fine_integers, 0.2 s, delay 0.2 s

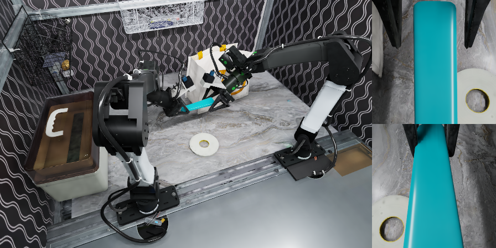R 251 -11 153, 0 75 -66, 100 -2 -2, 66. L 248 89 158, 2 -74 -67, -100 -2 0, 26. Camera -315 287 688, 66 -24 -72, -34 -94 0
25149,-1057,15267,-17417,-16959,-7656,6584,24764,8934,15814,17414,-17124,7826,2587

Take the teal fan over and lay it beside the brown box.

22616,-7959,18225,-16933,-17121,-7253,6630,25180,12761,15262,18603,-16374,7816,0
